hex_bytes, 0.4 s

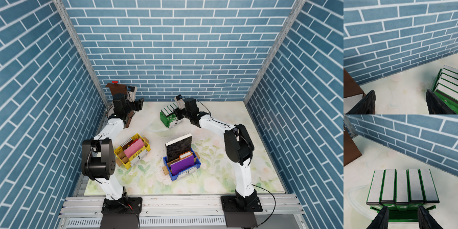R 39 727 655, -49 51 71, 82 1 57, 38. L -204 630 664, 32 25 92, 94 3 -33, 68. Camera 895, 1 76 65, 100 -1 0

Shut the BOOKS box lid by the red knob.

8008008008008008009639FC33A7539959307D757E
